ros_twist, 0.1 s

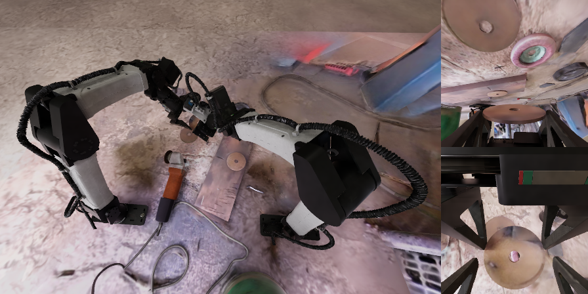R 356 35 123, 38 63 -67, 91 -38 16, 93. L 369 66 118, -11 -57 -81, 91 -38 14, 79. Camera 22 -81 626, 41 5 -91, 7 -100 -3

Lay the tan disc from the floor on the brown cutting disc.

right_twist: {linear: {x: 0.000, y: 0.000, z: 0.000}, angular: {x: 0.00, y: 0.00, z: 0.00}}
right_gripper: {position: 0.094}
left_twist: {linear: {x: 0.002, y: 0.022, z: -0.019}, angular: {x: 0.07, y: 0.04, z: -0.01}}
left_gripper: {position: 0.038}
